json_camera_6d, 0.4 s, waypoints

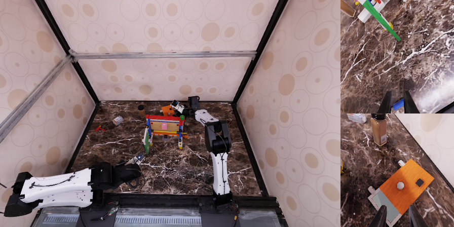R 36 -2 1027, -69 4 73, 43 -78 45, 31. L -193 270 746, 14 4 99, 70 70 -13, 19. Camera 885, -1 -64 -77
{"right": {"position": [0.036, -0.002, 1.027], "rotation": [-0.584, -0.624, -0.519, 0.432, -0.780, 0.452], "gripper": 0.031}, "left": {"position": [-0.193, 0.270, 0.746], "rotation": [0.698, -0.713, -0.074, 0.702, 0.700, -0.127], "gripper": 0.019}}

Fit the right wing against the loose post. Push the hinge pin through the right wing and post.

{"right": {"position": [0.035, 0.004, 1.046], "rotation": [-0.578, -0.624, -0.525, 0.445, -0.781, 0.438], "gripper": 0.030}, "left": {"position": [-0.215, 0.298, 0.749], "rotation": [0.903, -0.428, 0.050, 0.427, 0.876, -0.225], "gripper": 0.019}}
